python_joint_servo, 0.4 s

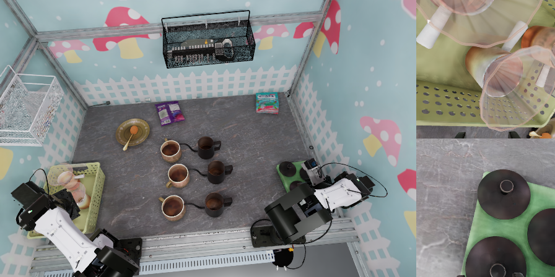R joints -71 69 42 -64 -40 -92, 158 -426 114, 60 22 -77, 35 -94 0, 36. L joints 50 46 43 -62 10 -70, 142 431 149, 40 22 -89, 79 42 46, 31. Camera -137 -48 933, 55 -3 -84, -8 -100 -2
right.servo_j([-1.234, 1.197, 0.730, -1.115, -0.702, -1.598])
right.gripper.move(0.036)
left.servo_j([0.874, 0.800, 0.756, -1.078, 0.177, -1.220])
left.gripper.move(0.031)

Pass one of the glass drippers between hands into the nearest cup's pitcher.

left.servo_j([0.869, 0.840, 0.675, -0.959, 0.170, -1.225])
